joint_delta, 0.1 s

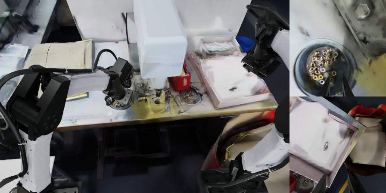R joints -16 94 84 -62 17 37, 339 -452 189, 22 -35 -91, -82 -57 2, 34. L joints -35 120 79 -30 -1 -6, 379 54 20, 30 -16 -94, -48 -88 0, 19. Camera -112 12 716, 58 -6 -81, -9 -100 1

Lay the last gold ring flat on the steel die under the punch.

R500500500500500500501 L516482469534540618501
